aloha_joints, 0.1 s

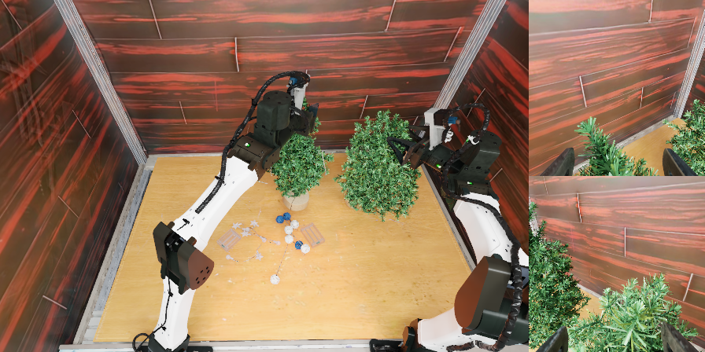R joints -13 86 71 13 -54 -1, 450 -302 367, 80 60 -2, 60 -80 -1, 72. L joints -36 119 132 -18 -8 0, 503 -50 437, 87 -49 -9, -49 -87 -3, 62. Camera -122 47 879, 65 1 -76, -1 -100 -3
[-0.626, 2.070, 2.307, -0.316, -0.136, 0.006, 0.68, -0.222, 1.503, 1.244, 0.227, -0.938, -0.016, 0.80]

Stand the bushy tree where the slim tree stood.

[-0.626, 2.074, 2.308, -0.323, -0.133, 0.007, 0.24, -0.223, 1.495, 1.337, 0.153, -0.929, -0.018, 0.35]
